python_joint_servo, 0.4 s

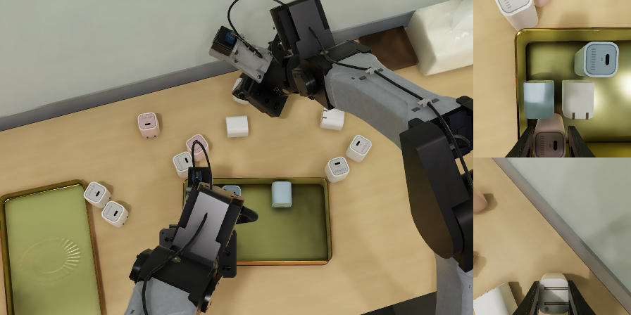R joints 9 124 83 -18 -24 -34, 489 -79 37, 40 48 -78, 77 -64 0, 29. L joints -39 89 45 -27 -8 -21, 260 51 40, 34 -11 -93, -28 -96 1, 36. Camera 111 41 838, 31 -9 -95, -28 -96 0
right.servo_j([0.162, 2.159, 1.445, -0.319, -0.424, -0.599])
right.gripper.move(0.029)
left.servo_j([-0.676, 1.551, 0.794, -0.470, -0.133, -0.370])
left.gripper.move(0.036)

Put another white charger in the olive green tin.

right.servo_j([0.162, 2.116, 1.493, -0.375, -0.409, -0.596])
right.gripper.move(0.019)
left.servo_j([-0.670, 1.469, 0.908, -0.656, -0.133, -0.377])
